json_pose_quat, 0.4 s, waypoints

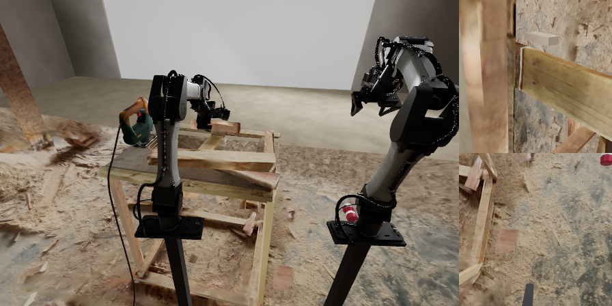R 272 -356 1004, 45 -1 -89, 0 -100 1, 94. L 508 231 863, 63 -20 -75, -76 9 -65, 93. Camera -511 97 1292, 86 4 -51, 4 -100 0
{"right": {"position": [0.272, -0.356, 1.004], "rotation": [0.005, 0.973, -0.001, 0.230], "gripper": 0.094}, "left": {"position": [0.508, 0.231, 0.863], "rotation": [0.186, -0.608, 0.713, -0.296], "gripper": 0.093}}

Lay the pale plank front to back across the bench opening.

{"left": {"position": [0.354, 0.207, 0.871], "rotation": [-0.021, -0.655, 0.725, -0.210], "gripper": 0.094}}
